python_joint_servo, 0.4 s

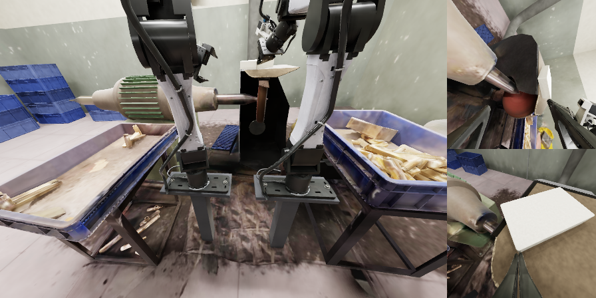R joints 3 91 97 -45 -22 -17, 433 -61 678, 70 42 -58, 51 -86 0, 0. L joints 17 76 72 -28 44 -47, 389 153 665, 80 -46 -38, 14 -48 87, 92. Camera -321 11 703, 83 13 -54, 11 -99 -6
right.servo_j([0.052, 1.580, 1.691, -0.794, -0.377, -0.290])
right.gripper.move(0.000)
left.servo_j([0.305, 1.325, 1.250, -0.483, 0.761, -0.824])
left.gripper.move(0.092)

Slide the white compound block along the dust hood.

right.servo_j([0.111, 1.599, 1.695, -0.780, -0.339, -0.247])
left.servo_j([0.292, 1.293, 1.190, -0.368, 0.791, -0.958])
